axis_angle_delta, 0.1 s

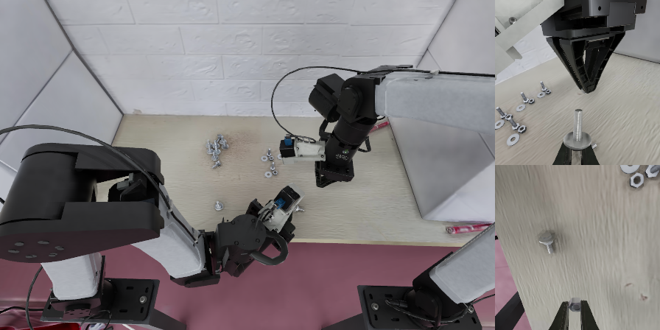R 240 -141 77, -7 15 -99, 98 -16 -9, 12. L 184 -71 78, 73 -66 -18, -68 -72 -14, 10. Camera -85 12 569, 60 3 -80, 3 -100 -1

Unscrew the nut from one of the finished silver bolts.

right position: 1.2 -1.8 -2.9; rotation: -0.90 -0.44 0.01 10.6; gripper: 0.0
left position: 0.1 0.0 -0.3; rotation: 0.32 0.12 0.94 0.4; gripper: 0.0
